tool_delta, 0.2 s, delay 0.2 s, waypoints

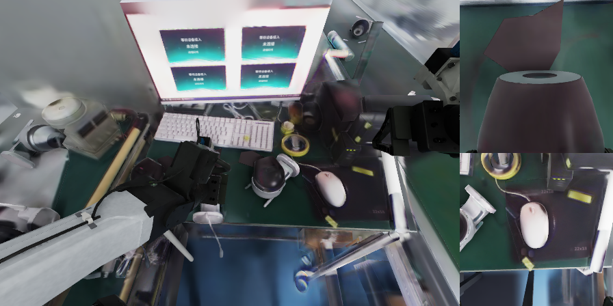R 284 254 211, 3 89 45, 100 1 -8, 92. L -75 459 265, 11 77 63, 98 1 -17, 79. Camera 553, -2 79 62, 100 3 0

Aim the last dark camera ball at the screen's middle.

R500500500500500500501 L501500500500501500513
